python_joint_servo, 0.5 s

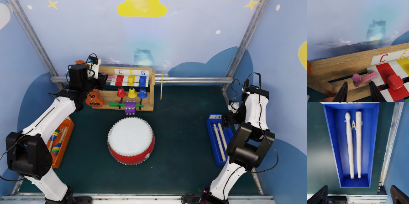R joints -26 109 100 -82 1 -27, 317 -466 155, -1 0 -100, 0 -100 0, 95. L joints -10 99 86 -9 6 2, 523 184 309, 89 -28 -35, -30 -95 -1, 35. Camera -130 -60 893, 64 -1 -77, 0 -100 1
right.servo_j([-0.457, 1.905, 1.745, -1.429, 0.010, -0.467])
right.gripper.move(0.095)
left.servo_j([-0.178, 1.722, 1.506, -0.150, 0.104, 0.039])
left.gripper.move(0.035)

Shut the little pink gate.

left.servo_j([-0.172, 1.726, 1.504, -0.134, 0.121, 0.034])
left.gripper.move(0.034)
